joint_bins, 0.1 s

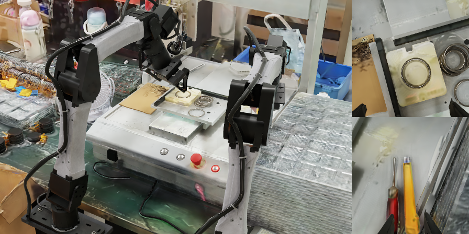R joints 13 120 118 -59 -6 -11, 500 -87 200, 45 21 -87, 42 -91 0, 33. L joints -5 105 107 -67 5 9, 431 168 244, 44 -12 -89, -26 -97 0, 92. Camera -733 -535 955, 74 43 -52, 51 -86 0

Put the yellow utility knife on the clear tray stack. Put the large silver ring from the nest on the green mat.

129 129 128 129 128 128 89 127 129 128 129 128 127 255
